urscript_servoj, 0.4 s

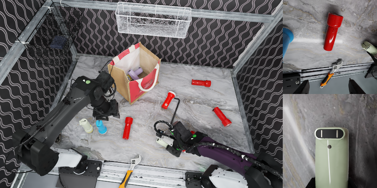R joints 46 73 28 -28 -6 -20, 149 -125 19, 13 30 -95, 92 -39 0, 41. L joints -22 79 75 -81 18 -33, 204 167 192, -5 -31 -95, 19 -94 30, 55. Camera -85 20 884, 53 4 -85, 11 -99 2
servoj([0.7989, 1.2721, 0.4972, -0.4830, -0.1097, -0.3543]) # right
rq_move(143) # right
servoj([-0.3844, 1.3834, 1.3026, -1.4054, 0.3167, -0.5725]) # left
rq_move(104) # left

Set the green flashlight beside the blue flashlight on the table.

servoj([0.8383, 1.1875, 0.5982, -0.6340, -0.0717, -0.3235]) # right
rq_move(222) # right
servoj([-0.4591, 1.4206, 1.2454, -1.2776, 0.5530, -0.9615]) # left
rq_move(94) # left
